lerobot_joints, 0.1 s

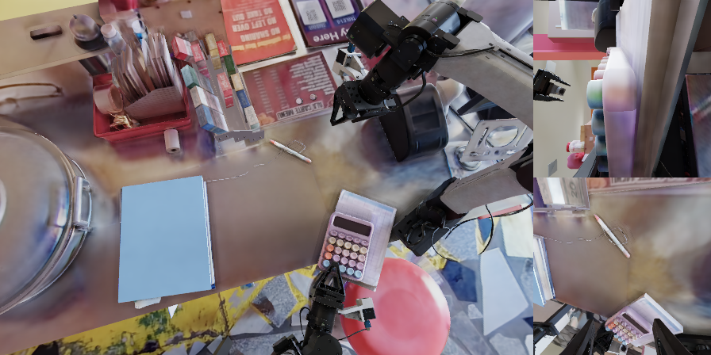R joints 7 90 86 -77 -17 28, 296 -317 346, 11 32 -94, -32 -88 -34, 55. L joints -96 145 58 81 -40 86, 56 -120 162, 56 -82 -7, -4 6 -100, 35. Camera 154 4 910, 24 -18 -95, -62 -79 -1
{"right_j1.pos": 6.5, "right_j2.pos": 89.8, "right_j3.pos": 85.8, "right_j4.pos": -77.4, "right_j5.pos": -17.3, "right_j6.pos": 27.6, "right_grip.pos": 58, "left_j1.pos": -96.0, "left_j2.pos": 144.9, "left_j3.pos": 58.0, "left_j4.pos": 81.4, "left_j5.pos": -40.2, "left_j6.pos": 86.4, "left_grip.pos": 37}

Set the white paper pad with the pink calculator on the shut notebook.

{"right_j1.pos": 6.5, "right_j2.pos": 89.8, "right_j3.pos": 85.8, "right_j4.pos": -77.4, "right_j5.pos": -17.3, "right_j6.pos": 27.6, "right_grip.pos": 58, "left_j1.pos": -95.9, "left_j2.pos": 143.6, "left_j3.pos": 57.3, "left_j4.pos": 80.4, "left_j5.pos": -40.2, "left_j6.pos": 87.3, "left_grip.pos": 0}
